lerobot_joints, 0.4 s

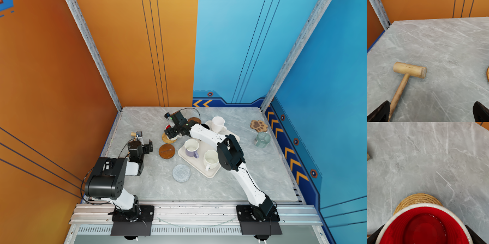R joints 44 143 124 -28 -1 0, 468 141 86, 49 48 -73, 70 -72 0, 83. L joints -2 90 20 46 -9 1, 378 319 84, 91 13 -40, 10 -99 -9, 93. Camera -129 57 883, 64 0 -77, 0 -100 0
{"right_j1.pos": 43.5, "right_j2.pos": 143.2, "right_j3.pos": 123.7, "right_j4.pos": -27.6, "right_j5.pos": -0.7, "right_j6.pos": -0.4, "right_grip.pos": 90, "left_j1.pos": -1.7, "left_j2.pos": 89.6, "left_j3.pos": 19.5, "left_j4.pos": 46.2, "left_j5.pos": -9.4, "left_j6.pos": 1.3, "left_grip.pos": 100}

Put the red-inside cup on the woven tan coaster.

{"right_j1.pos": 44.1, "right_j2.pos": 145.3, "right_j3.pos": 125.7, "right_j4.pos": -26.8, "right_j5.pos": -0.4, "right_j6.pos": 0.0, "right_grip.pos": 46, "left_j1.pos": -1.7, "left_j2.pos": 89.6, "left_j3.pos": 19.5, "left_j4.pos": 46.2, "left_j5.pos": -9.4, "left_j6.pos": 1.3, "left_grip.pos": 100}
